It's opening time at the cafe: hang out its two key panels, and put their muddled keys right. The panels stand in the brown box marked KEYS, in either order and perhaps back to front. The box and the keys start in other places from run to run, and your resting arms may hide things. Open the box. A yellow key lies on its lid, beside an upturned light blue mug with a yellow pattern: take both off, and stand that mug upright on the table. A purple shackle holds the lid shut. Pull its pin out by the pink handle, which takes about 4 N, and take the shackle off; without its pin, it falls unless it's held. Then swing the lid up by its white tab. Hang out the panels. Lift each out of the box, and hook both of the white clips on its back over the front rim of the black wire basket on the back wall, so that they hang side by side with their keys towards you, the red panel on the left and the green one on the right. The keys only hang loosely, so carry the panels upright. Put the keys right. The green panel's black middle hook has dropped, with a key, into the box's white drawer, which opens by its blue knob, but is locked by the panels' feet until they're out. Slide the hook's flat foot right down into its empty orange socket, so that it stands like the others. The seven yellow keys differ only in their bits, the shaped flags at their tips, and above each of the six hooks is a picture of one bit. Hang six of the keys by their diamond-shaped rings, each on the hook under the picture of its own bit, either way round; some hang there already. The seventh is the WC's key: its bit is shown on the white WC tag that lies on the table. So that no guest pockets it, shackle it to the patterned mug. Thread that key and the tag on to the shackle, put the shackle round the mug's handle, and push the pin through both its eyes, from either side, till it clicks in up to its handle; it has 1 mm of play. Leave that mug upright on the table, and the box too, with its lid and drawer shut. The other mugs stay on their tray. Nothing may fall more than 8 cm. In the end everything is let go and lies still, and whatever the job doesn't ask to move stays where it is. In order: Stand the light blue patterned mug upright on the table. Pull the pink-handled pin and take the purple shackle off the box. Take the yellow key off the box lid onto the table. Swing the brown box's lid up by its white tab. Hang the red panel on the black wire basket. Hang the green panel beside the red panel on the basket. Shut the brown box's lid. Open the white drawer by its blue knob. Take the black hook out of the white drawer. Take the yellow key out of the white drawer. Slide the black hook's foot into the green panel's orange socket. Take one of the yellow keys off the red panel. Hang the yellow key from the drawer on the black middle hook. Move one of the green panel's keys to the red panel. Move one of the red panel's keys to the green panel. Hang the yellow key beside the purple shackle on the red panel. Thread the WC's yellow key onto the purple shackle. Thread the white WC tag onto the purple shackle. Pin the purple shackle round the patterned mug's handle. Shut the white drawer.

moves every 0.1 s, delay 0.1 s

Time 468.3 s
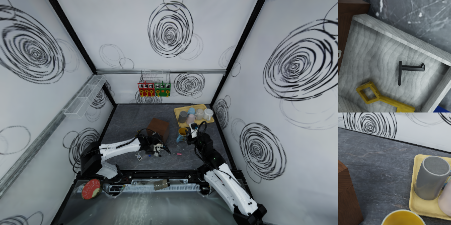C550 R531655343463531588592501538030 L468700327508596526499527404017

L503496501497502500500
L503497501
L504497501
L503497501
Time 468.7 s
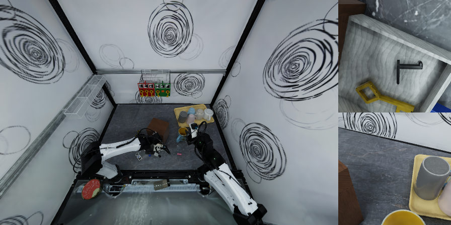C550 R531655343463531588592501538030 L468700327508597525497525403017

hold
hold
hold
hold
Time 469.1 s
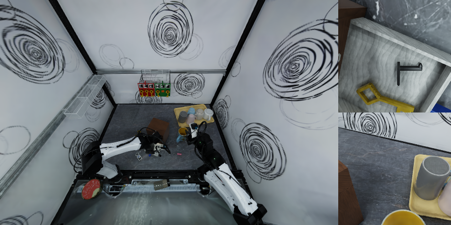C550 R531655343463531588592501538030 L468700326508597523497524403017

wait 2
L501508503
L501516504
L502523505
L501525504
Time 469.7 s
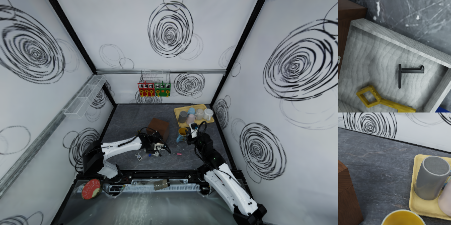C550 R531655343463531588592501538030 L469702328508597523497524403017

L499524502
L499518501
L500515501
L500514500
